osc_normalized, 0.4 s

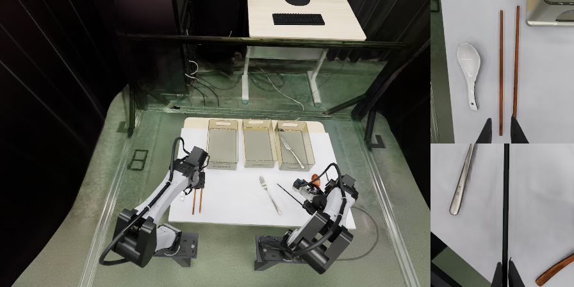R 167 -314 68, 21 20 -96, 71 -70 1, 6. L 232 154 109, 27 0 -96, -1 -100 -1, 17. Camera -154 48 981, 56 2 -83, 4 -100 0

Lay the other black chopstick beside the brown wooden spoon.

[-0.026, -0.353, 0.075, 0.007, 0.008, -0.368, 1.00, 0.000, 0.000, 0.000, 0.000, 0.000, 0.000, 0.63]
